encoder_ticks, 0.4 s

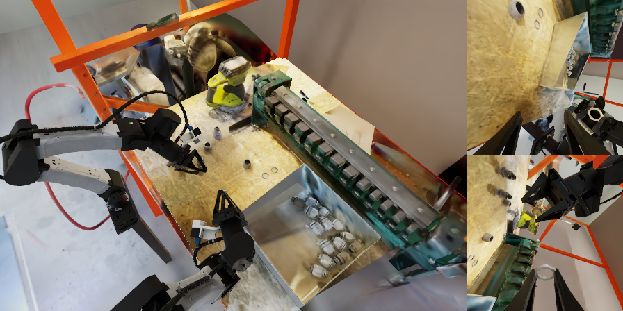R joints 12 84 24 59 -62 -113, 283 -19 206, 28 96 -1, -37 12 92, 25. L joints -2 61 37 -25 36 -48, 273 118 154, 50 -61 -61, 28 -55 78, 57. Camera 137 -301 875, 30 47 -83, 85 -52 1
2186,3000,2321,2718,1348,758,25,2020,2744,2471,1761,2457,1501,57

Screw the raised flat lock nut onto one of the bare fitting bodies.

2186,3000,2321,2718,1348,758,0,2029,2668,2411,1759,2244,1669,58
